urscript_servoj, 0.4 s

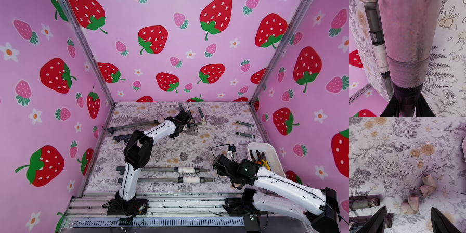R joints 55 52 39 -62 31 60, 169 -216 112, 55 -10 -83, -18 -98 0, 63. L joints -37 123 97 -45 -33 44, 438 91 77, 53 28 -80, -80 -17 -58, 21. Camera -133 45 894, 64 1 -77, -1 -100 -2
servoj([0.9646, 0.9049, 0.6783, -1.0861, 0.5430, 1.0551]) # right
rq_move(83) # right
servoj([-0.6502, 2.1404, 1.6920, -0.7886, -0.5782, 0.7633]) # left
rq_move(196) # left

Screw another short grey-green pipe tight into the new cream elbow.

servoj([1.2132, 0.8931, 0.5295, -1.0992, 0.5980, 1.3509]) # right
rq_move(80) # right
servoj([-0.6507, 2.1696, 1.6133, -0.6772, -0.5756, 0.7667]) # left
rq_move(255) # left
